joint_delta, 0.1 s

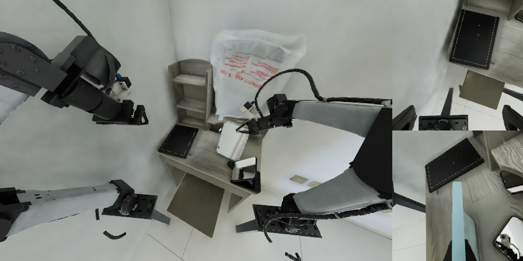R joints 3 90 64 -44 -53 -35, 321 -161 172, 17 81 -57, 78 -46 -42, 10. L joints -26 63 92 -91 -11 -23, 193 255 322, 49 -2 -87, -1 -100 2, 93. Camera -75 4 564, 69 8 -72, 8 -100 -3

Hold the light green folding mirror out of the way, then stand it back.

R498493520506498498490
